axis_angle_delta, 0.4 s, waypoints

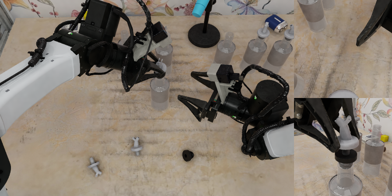R 368 -70 146, 46 89 0, 89 -46 0, 74. L 403 8 178, 22 -76 -61, -96 -27 -1, 31. Camera -8 0 705, 52 5 -85, 3 -100 -4

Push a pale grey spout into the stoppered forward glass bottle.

right position: 0.0 0.0 0.0; gripper: 7.5
left position: 0.0 0.0 -2.0; rotation: 0.42 0.91 0.01 2.5; gripper: 1.2
